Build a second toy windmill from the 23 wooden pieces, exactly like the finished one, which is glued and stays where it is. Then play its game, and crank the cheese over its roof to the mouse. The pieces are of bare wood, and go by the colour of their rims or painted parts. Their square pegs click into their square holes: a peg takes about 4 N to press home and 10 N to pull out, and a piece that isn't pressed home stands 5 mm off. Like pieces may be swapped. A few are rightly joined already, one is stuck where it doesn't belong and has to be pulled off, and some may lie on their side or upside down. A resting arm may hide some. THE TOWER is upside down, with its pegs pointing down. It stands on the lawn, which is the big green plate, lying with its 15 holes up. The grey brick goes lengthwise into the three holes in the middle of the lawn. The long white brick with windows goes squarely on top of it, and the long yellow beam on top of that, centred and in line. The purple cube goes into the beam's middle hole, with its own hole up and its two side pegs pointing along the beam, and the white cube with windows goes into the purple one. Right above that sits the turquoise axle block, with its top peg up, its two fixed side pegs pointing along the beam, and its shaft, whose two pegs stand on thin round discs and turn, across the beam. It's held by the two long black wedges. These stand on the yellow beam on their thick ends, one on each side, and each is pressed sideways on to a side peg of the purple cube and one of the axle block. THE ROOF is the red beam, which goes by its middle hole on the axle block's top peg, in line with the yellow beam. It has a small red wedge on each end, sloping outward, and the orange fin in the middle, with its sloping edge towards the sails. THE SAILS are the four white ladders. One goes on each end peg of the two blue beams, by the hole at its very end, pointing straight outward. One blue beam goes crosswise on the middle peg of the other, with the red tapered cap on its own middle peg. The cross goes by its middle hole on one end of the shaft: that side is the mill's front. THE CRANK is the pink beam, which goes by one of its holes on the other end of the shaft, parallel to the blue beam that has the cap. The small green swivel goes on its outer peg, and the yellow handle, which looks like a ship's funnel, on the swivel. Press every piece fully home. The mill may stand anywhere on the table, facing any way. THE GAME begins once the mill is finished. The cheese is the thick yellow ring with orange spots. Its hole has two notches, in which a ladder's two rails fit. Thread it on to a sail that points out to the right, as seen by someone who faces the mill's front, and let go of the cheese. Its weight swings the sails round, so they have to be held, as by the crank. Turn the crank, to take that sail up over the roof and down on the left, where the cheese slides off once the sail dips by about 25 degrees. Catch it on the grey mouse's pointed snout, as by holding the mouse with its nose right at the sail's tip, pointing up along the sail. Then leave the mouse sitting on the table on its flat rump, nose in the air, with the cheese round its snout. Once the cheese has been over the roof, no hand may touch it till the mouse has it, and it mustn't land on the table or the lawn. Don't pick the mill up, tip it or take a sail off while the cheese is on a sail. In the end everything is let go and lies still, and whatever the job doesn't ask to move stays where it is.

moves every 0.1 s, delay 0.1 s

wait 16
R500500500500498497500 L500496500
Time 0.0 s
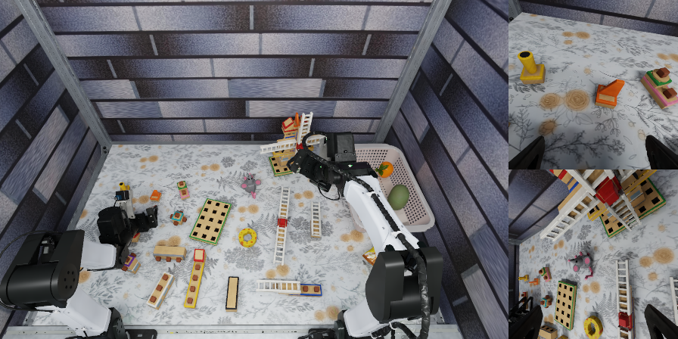C551 R537668385460568561580558487093 L405710377502546589599487504093

R500500500500497493500 L500492500
R506501491501493485500 L500479500
R512501483501489478500 L500466502
R524502460501487475467 L500450503
R534499440502486474467 L500443504
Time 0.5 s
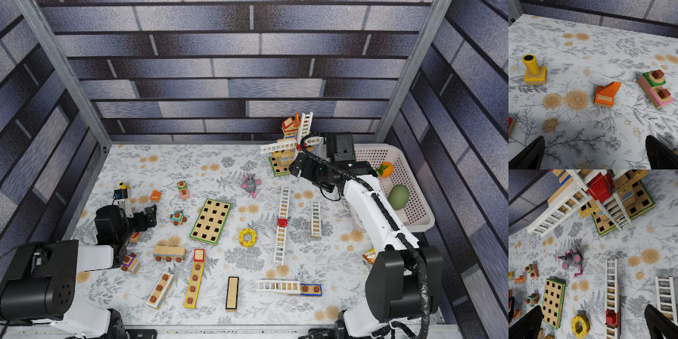C551 R540671382468575558589545492079 L405702377502545589599487504093

R543497423503486476482 L507456496495501501500
R548501419502487477500 L514472488489502501500
R546507424500488479500 L527495476481503502472
R540512428498488480500 L536507467476504503472
R532513436496488482500 L544511459474503504485
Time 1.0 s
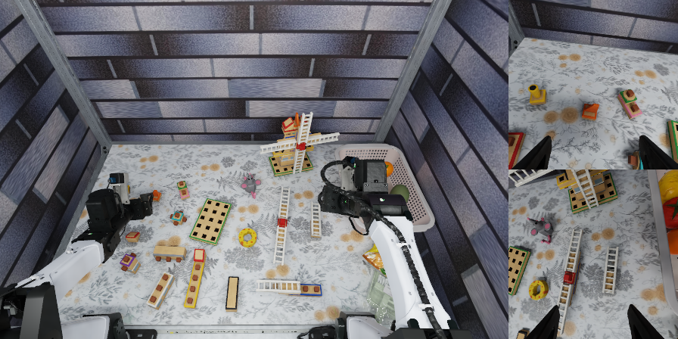C551 R558669354482577561598521503061 L413688374506552585599489500066

R526512441496488485500 L546511454473502504500
R518510452496488487500 L547511450473500505500
R512510460496488489500 L545511448474499506500
R503508472496488492500 L545510446474498506500
R499507480496489494500 L543510445473497507500
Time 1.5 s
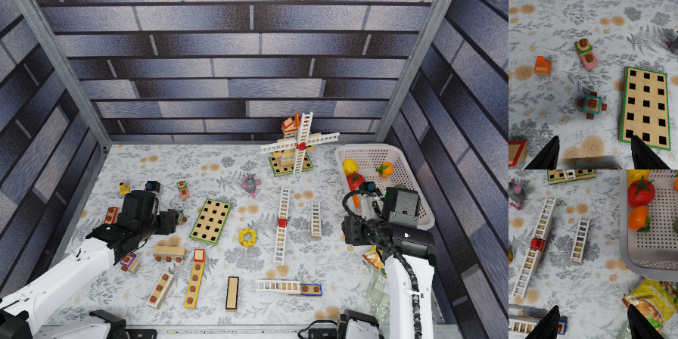C551 R569670338492580559599502510061 L439691356512575565599494490066

R496506487497492497500 L543511446471497508500
R495505490498494500500 L543512446470497509500
R495504492498496501500 L531512454471497509500
R495503493498497502500 L520511463473497509500
R494503494498497502500 L505513476480496506500
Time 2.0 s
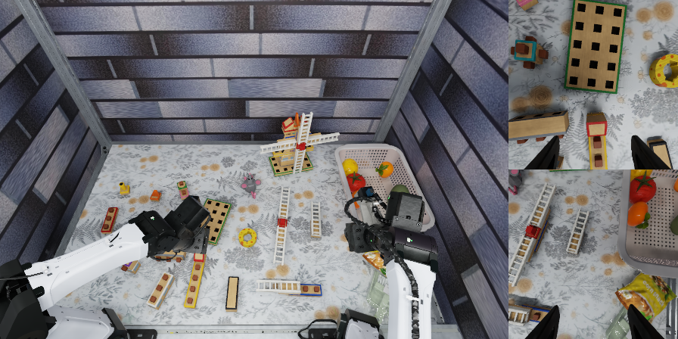C551 R570671336493582557599498515061 L460695339507593535599499485066

R494503494499497502500 L498513485487496504500
R494502495499497502500 L496513490492497503500
R494502495499497502500 L497512495495498502500
R494502495499498502500 L496510496496499502500
R494502495499498502500 L496507496497499501500
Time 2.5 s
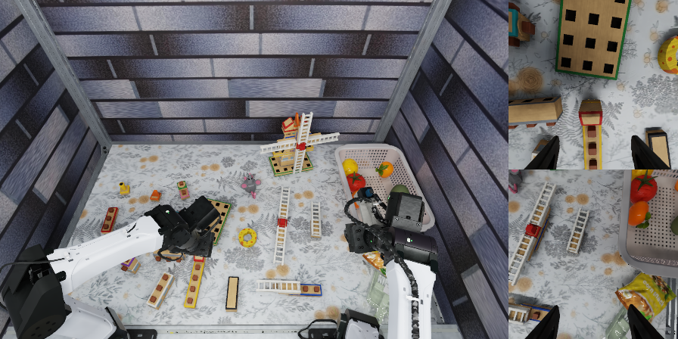C551 R570671336493582557599498515061 L460699337503596526599500488066

R494502495499498502500 L497504496
R495502495499498502500 L498503497
R495502495499498502500 L498503497
R495502495499498502500 L498503497
R495502496499498502500 L497503497
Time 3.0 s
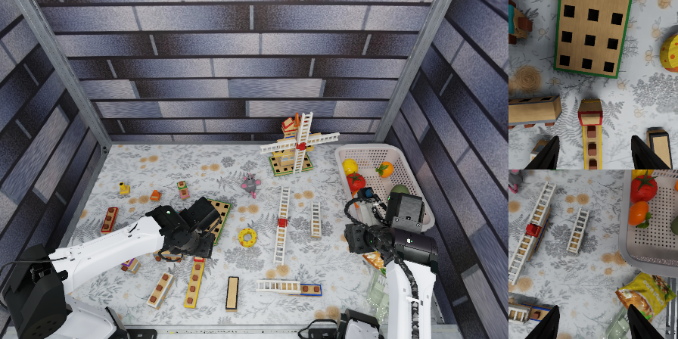C551 R570671336492582557599498515061 L460699337503597526599500488066

R495502496499498502500 L497503497
R495502496499498502500 L497503496
R495502496499498502500 L497503497
R495502496499498502500 L497503497
R496502497499498502500 L497503497
R497501498 L497503497
L497503497
L497502497
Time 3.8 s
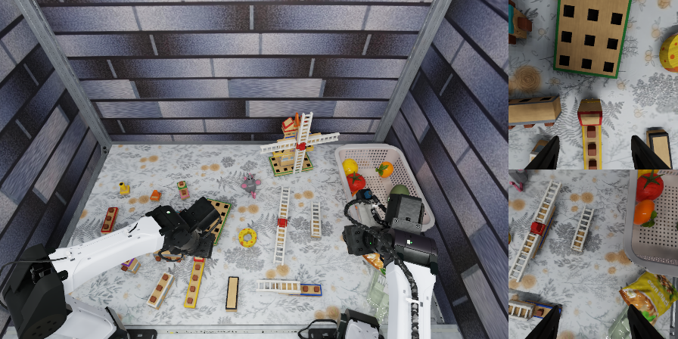C551 R568672335490582556598500517061 L460699337503597526599500488066

L497502497
L497502498
L497501498
L498501498
L498501498
L498501498
L498501498
L498501498
L498501498
L498501498
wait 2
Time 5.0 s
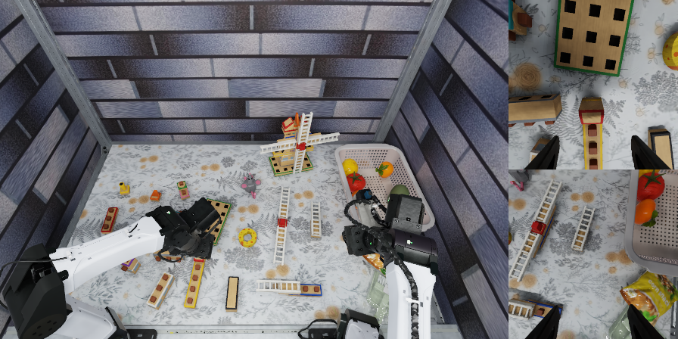C551 R568672335490582556598501517061 L460700336503597525599500488066

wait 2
L500511503
L500520506501499500500
L501526508
L503517509
L506511511504499497500
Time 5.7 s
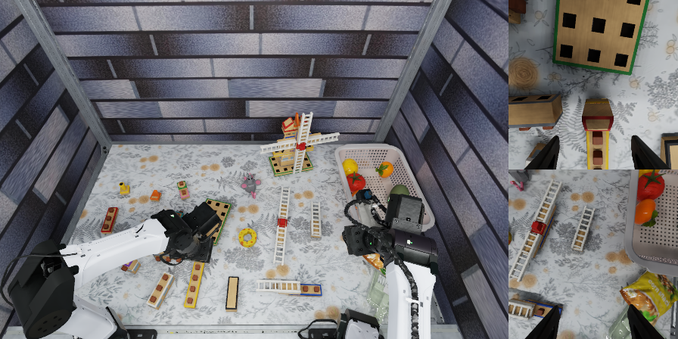C551 R568672335490582556598501517061 L458707336499598522599503489066

L507508512504499497500
L506510511504499497500
L504510509503499498500
L504509509503500498500
L504507509503500498500
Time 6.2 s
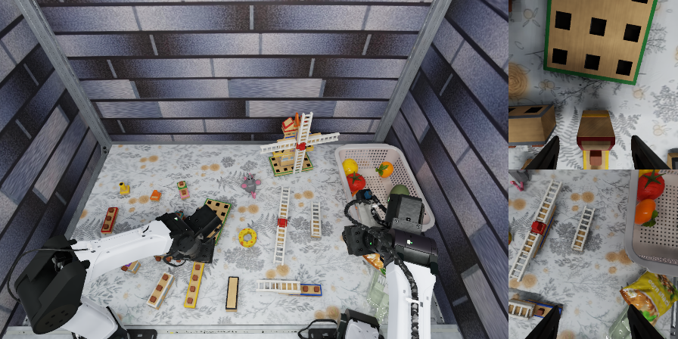C551 R568672335490582556598501517061 L459711337501597523599502490066

L504507509503500498500
L503507508503500498500
L504505507503500498500
L503502506
L503500506
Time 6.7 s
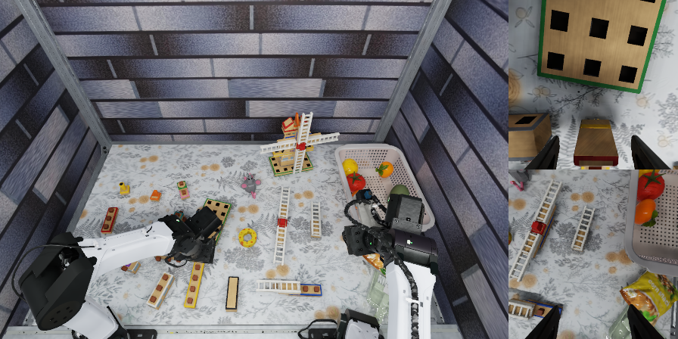C551 R568672335490582556598501517061 L459714338501597524600501491066

L503499505
L503499505
L502499504
L502499504
L502499504
L502499504
L502499504
L502499504
L501500503
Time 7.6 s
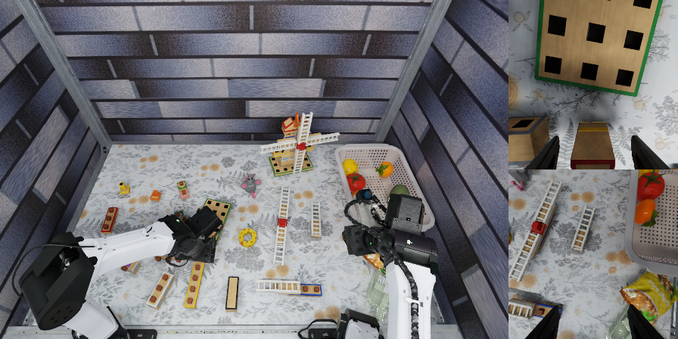C551 R568672335490582556598501517061 L460714339502597525600500491066

hold
hold
hold
hold
L499500500500500501460
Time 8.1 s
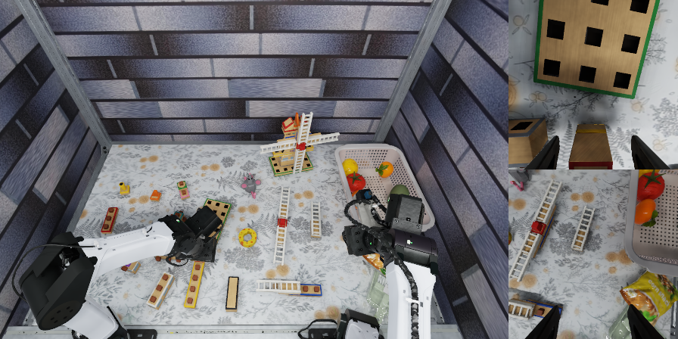C551 R568672335490582556598501517061 L460714340503597526600499491066

L499500500500500501460
L499500500500500501460
L499500500500500501470
L499500500500500501470
L499500500500500501470
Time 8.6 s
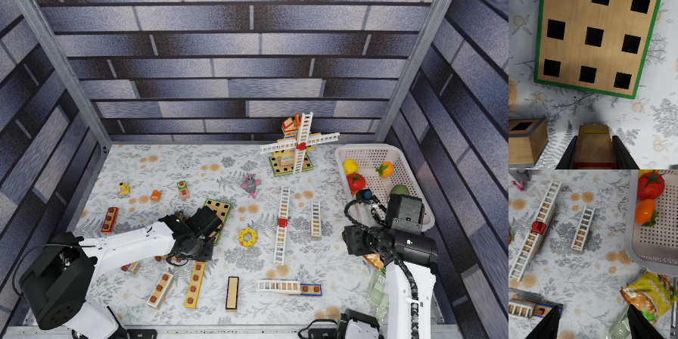C551 R568672335490582556598501517061 L460714340503597526600499491030

R500500500498500503500 L499493500
R500500500496501506500 L499486500
R498499499491502515500 L500468501501504497490
R496498500487502522500 L503451502503508493490
R476490502482502533505 L506435504510520482490
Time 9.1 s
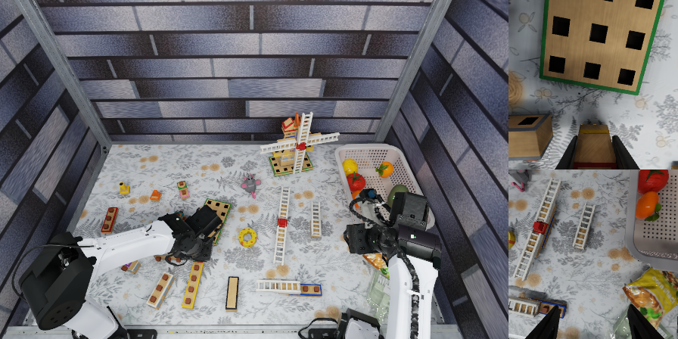C551 R570672335483585551598512512061 L459710339502597525599500490030

R455483502478501540505 L510428503516532473490
R429473503477502542500 L511428500523540472490
R414465502478504541500 L515434498529545474490
R407462502478505537500 L521435499535547478490
R410461504477508535500 L523430501541547479490
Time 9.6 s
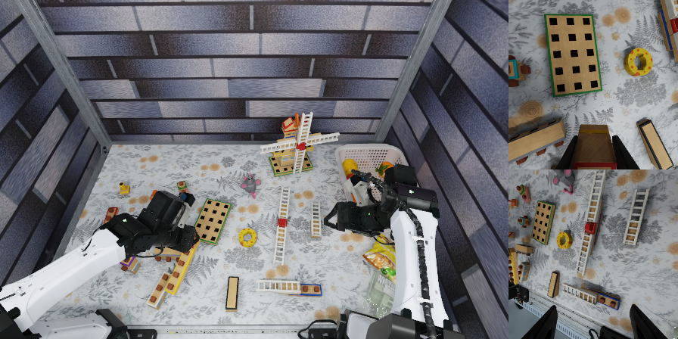C551 R547664339445578529583556506065 L457686341541582540586481453030

R412461509477509532500 L524425503547545482490
R414461513479510529500 L523421502552543484490
R415459517480510528500 L523422500556540488490
R416458519481510528500 L521424499559538490490
R419458521482510528500 L519426498561535493490
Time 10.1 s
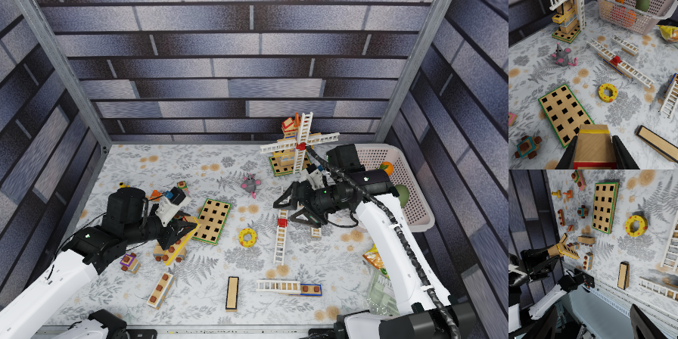C551 R513652341422562514560579484065 L461666343571550550555505416030

R422458522483509527500 L516427497564533495490
R432460521486508526500 L515430495565530497490
R440462520488507525500 L513433492565527498490
R454467516490506522500 L511441489561523499490
R463475512491505519500 L509448488556520500490
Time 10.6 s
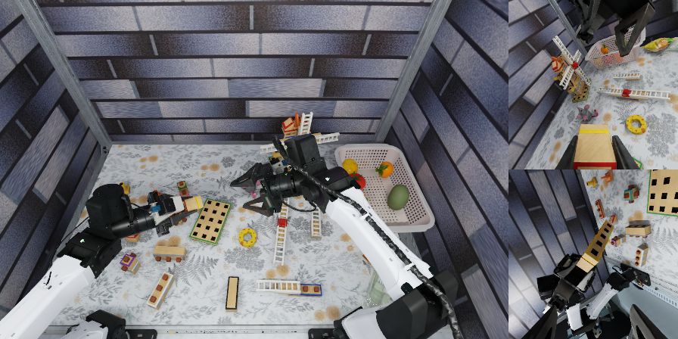C551 R488641347409540511534587465065 L464649346586517547530557424030

R473486508493503515500 L508459488548516501490
R478492506495502511500 L506466488542513501490
R481495505498501508500 L505473488533511500490
R482496504500500505500 L503477489526509500490
R487498502501500503500 L502480489519507499490
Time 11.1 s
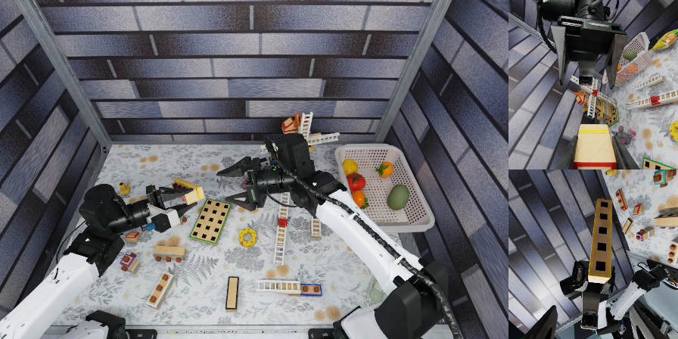C551 R481639349405529511522588457065 L465643346591503541521583448030

R491500502 L502482489514505499490
R494499502 L502485489511505499490
R494500502 L502486490509504499490
R494501502 L502486490509504499490
R494501502 L501487491508504499490
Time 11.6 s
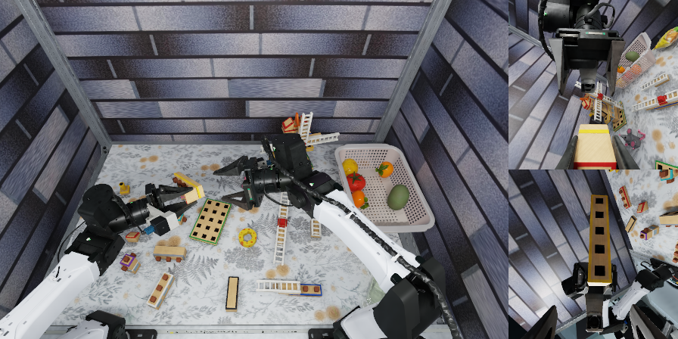C551 R480638349405528511521588457065 L466642346592501539519586453030

R495501502 L501487491508504498490
R495501502 L501487491508504498490
R495501502 L501487491507504498490
R495501502 L501488491507503499490
R495501502 L501488491506503499490
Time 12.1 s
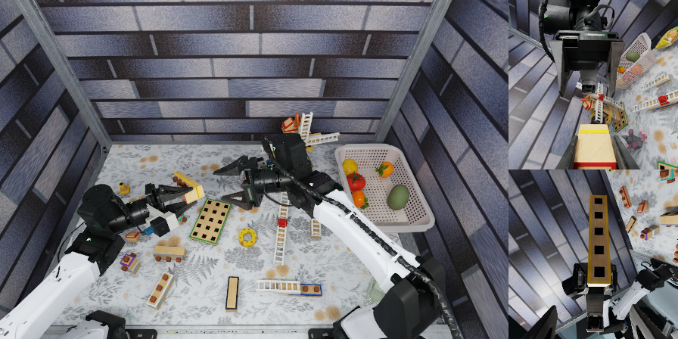C551 R480638349405528511521588457065 L466642345592500539519587454030

R495502502 L501488491506503499490
R497502502 L501488491506503499490
R499502502 L501488491506503499490
L501488491506503499490
R500502501 L501488491506503499490
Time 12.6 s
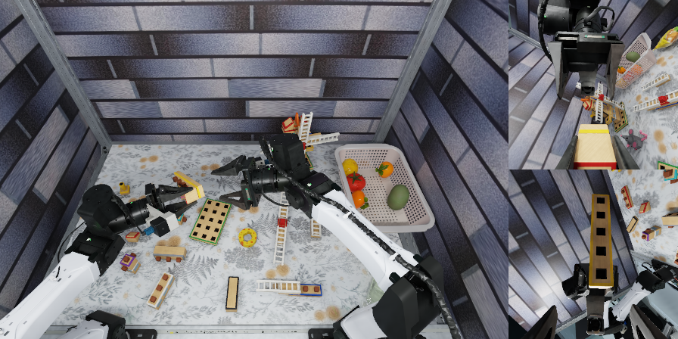C551 R479638349404527511521588458065 L466642345592500539519587454030

R500502501 L501488491506503499490
L501488492506503499490
L501490494505503499490
L501492496504502499490
L501494498503501499490
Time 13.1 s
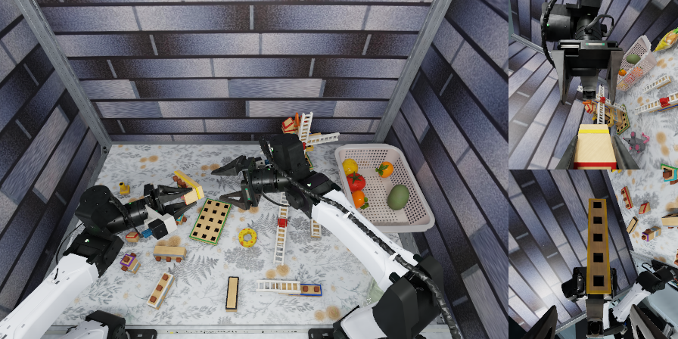C551 R479638349405528511521588458065 L466640344593499537519588456030

L500494498503501499490
L500494499
L500495499
L500495499
L500495499
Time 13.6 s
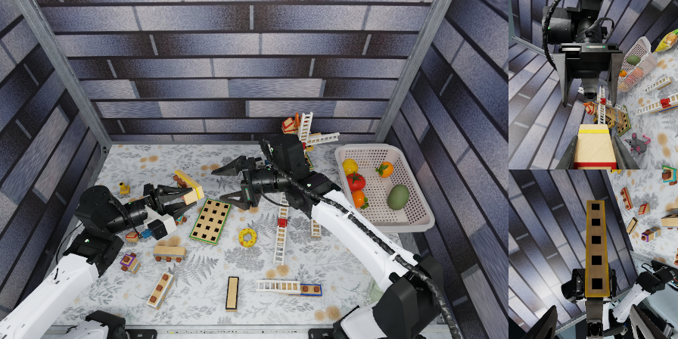C551 R479639349405528512521588458065 L466640343593498536519588457030

L500496499
L500496499
L500496499
L500496499
L500496499
L500496499
L500497500
L500498500
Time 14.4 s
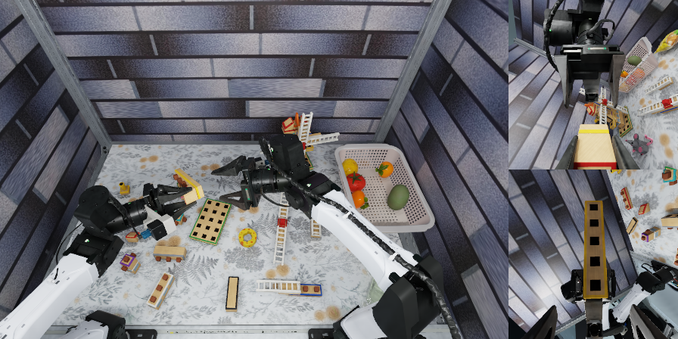C551 R479639349405528512521588458065 L466639343593497536519589458030

hold
hold
hold
R490503500
R482505501
R477507502
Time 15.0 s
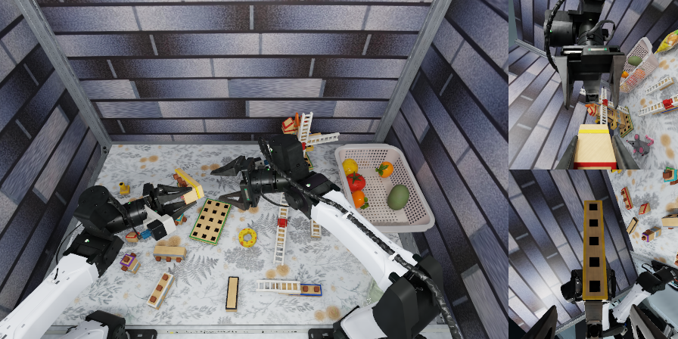C551 R476639348404528511521588458065 L466639343593497536519589458030

R484506504
R488502506502501501500
R490498505503501502500
R489499504
R489501504
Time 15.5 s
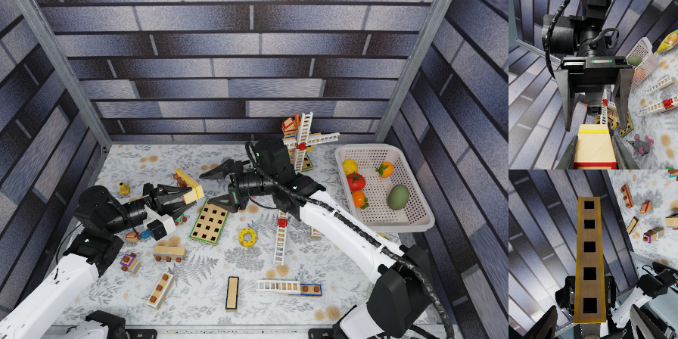C551 R470642349404528510521589459065 L466639343593497536519589458030

R490501504
R491501504
R491500504
R492498504
R495497504
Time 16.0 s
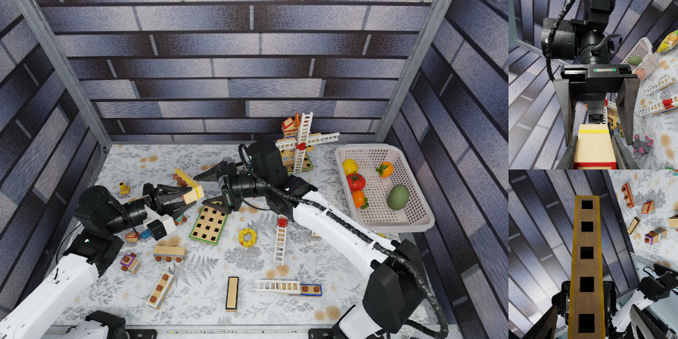C551 R467644349404528510521588458065 L466639343593497536519589458030

R497495503
R499494503
R499493502
R499494502
R499494502
R499494502
R499494502
R499494502
R499494502
R499494502
R499495502
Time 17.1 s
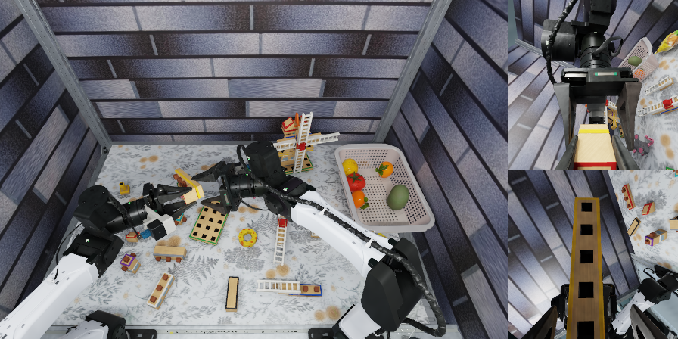C551 R466643350404527511521589459065 L466639343593497536519589458030

R499497501
hold
hold
hold
R500500500500500500460
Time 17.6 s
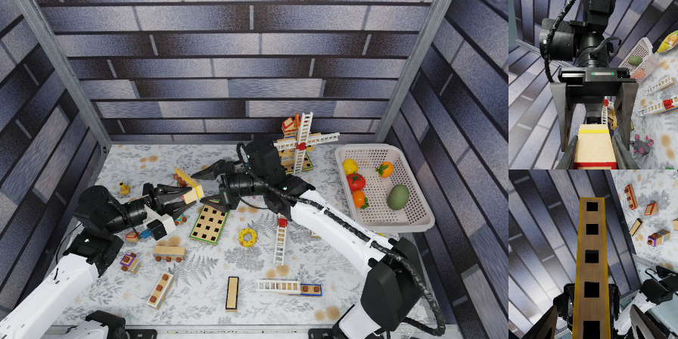C551 R466643350404527511520589459065 L466639343593497536519589458030

R500500500500500500460
R500500500500500500460
R500501499500500500470
R500501499500500500470
R500501500500500500470
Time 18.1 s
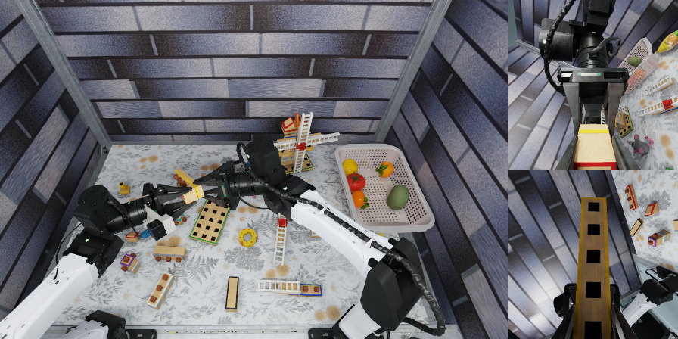C551 R466642350404527511520589459031 L466639343593497536519589458030

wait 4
R503502504500502499490 L500498499
R506504510500505498490 L499497498501500500490
R508505514500507498490 L499496497502500499490
R511506518500509497490 L499494496
R512508522500511497490 L498493496503501499490
R515509526500513496490 L498491495504501499490
R518510530500515495490 L498490494504501499490
R521512534500517494490 L498489493505502499490
R524513539500519494490 L497488492506502499490
R527515543500521493490 L497487491506502499490
R527515543500521493490 L497487491506502499490
R527515542500521493490 L497487491506502499490
R527515542500521493490 L497487491506502499490
R526515542500521493490 L497487491506502499490
R523512534500516494490 L492492490503501499490
R520510527500512496490 L488496489501500500490
R518509523500510496490 L485499489499500500490
R515509517500507496490 L490501489
R505506500499500498490 L498510493496503501490
R501503492500496499490 L501515498493502501490
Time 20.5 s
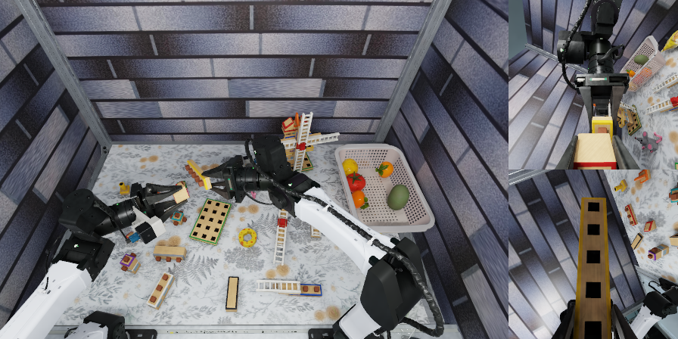C551 R470643357406528521518589458031 L461634341593494537520591464031

R499502490500494500490 L501515499493501501490
R498501487500493501490 L501515500493501501490
R497500486499492501490 L501515500493501501490
R497500485500491501490 L501515500493501501490
R497500485500492501490 L501515500493501501490
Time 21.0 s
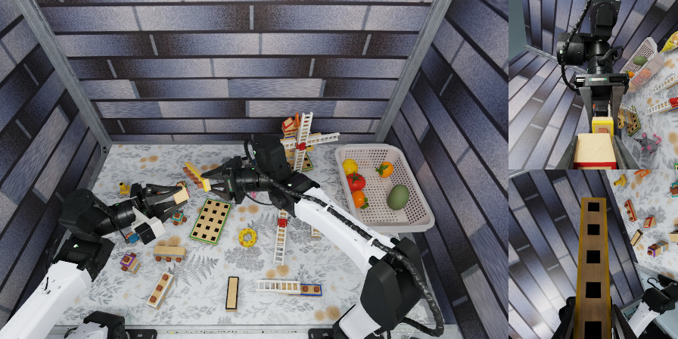C551 R470643355405527517518589458031 L462634341593494537520591463031

R498500488500493501490 L501515500493501501490
R499501491500495500490 L501514500494501501490
R500501493500496500490 L500512500495501501490
R501501494500497500490 L500508500497500500490
R501501494500497500490 L500505500
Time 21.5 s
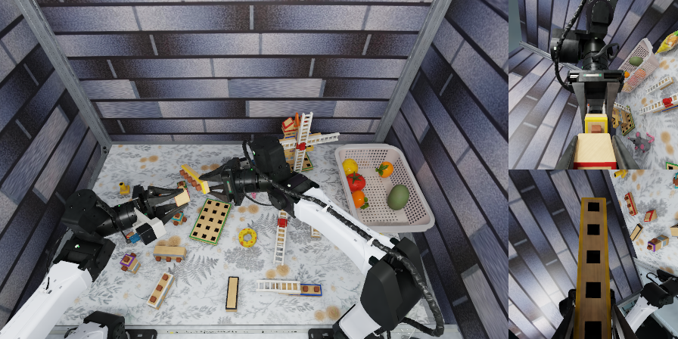C551 R469643354405527514519589459031 L462637340593496536519589459031

R500502494500497500490 L500504500
R501501494500497500490
R501501494500497500490
R501501494500497500490
R501501494500497500490
R501501494500497500490
R501502495
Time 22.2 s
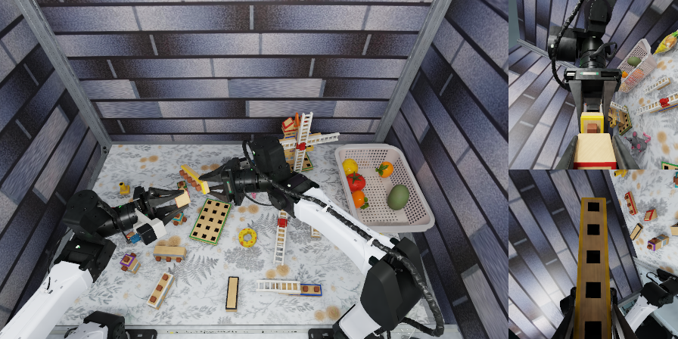C551 R469642353405527513519589459031 L462638341593497536519588458031

R501502496
R501502497
R501502498
R501502498
R501502499
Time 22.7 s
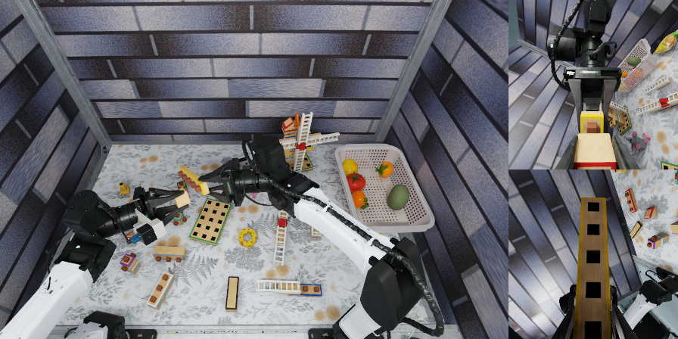C551 R469642352404526512520589459031 L462638340593497536519589458031

R501502499
R501502499
R501502499
R501502499
R501502499
R501502499
R501501499
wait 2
